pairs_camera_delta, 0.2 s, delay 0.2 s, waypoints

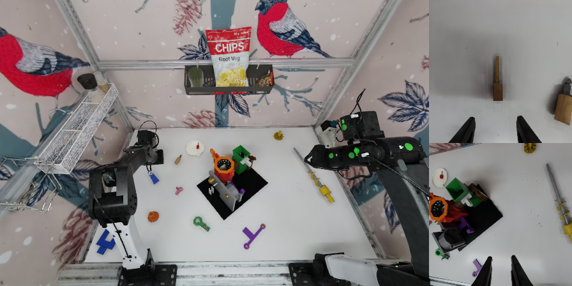R 323 56 597, -21 17 96, 97 15 18, 22. L -296 81 909, -6 19 98, 99 -9 8, 45. Camera 798, -1 -65 -76

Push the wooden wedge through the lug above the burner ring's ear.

R: position x=+0 y=+0 z=+0 rotation rx=+0.0 ry=-0.1 rz=-0.1 grip=+1 | L: position x=-9 y=-7 z=+5 rotation rx=+0.0 ry=-1.4 rz=-0.5 grip=+1
